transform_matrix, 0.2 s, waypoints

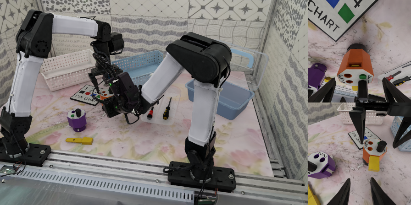R 210 44 96, 59 62 -51, 72 -69 -1, 38. L 320 87 97, -17 -11 -98, 58 -81 -1, 85. Camera -486 -237 638, 80 13 -59, 16 -99 0
right matrix: 0.360 0.723 0.590 0.210 0.366 -0.691 0.624 0.044 0.858 -0.009 -0.513 0.096; gripper: 0.038
left matrix: 0.797 0.580 -0.168 0.320 0.569 -0.815 -0.112 0.087 -0.201 -0.006 -0.979 0.097; gripper: 0.085

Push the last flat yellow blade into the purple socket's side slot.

right matrix: 0.261 0.873 0.411 0.175 0.479 -0.487 0.730 0.064 0.838 0.006 -0.546 0.088; gripper: 0.048
left matrix: 0.797 0.579 -0.174 0.317 0.569 -0.815 -0.108 0.088 -0.205 -0.013 -0.979 0.104; gripper: 0.086
